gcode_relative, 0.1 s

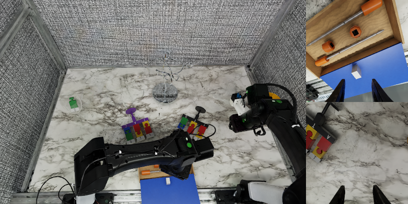R 260 -305 142, 26 5 -97, 17 -99 -1, 42. L 92 -29 107, 0 5 -100, -39 -92 -4, 39. Camera -92 49 844, 57 -1 -82, -2 -100 0

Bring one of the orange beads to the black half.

T1 G91 G1 X0.0 Y0.0 Z0.0 A0.0 B0.0 C0.0 S42.5
T2 G91 G1 X7.0 Y-2.8 Z-2.7 A0.8 B0.8 C-7.7 S40.2
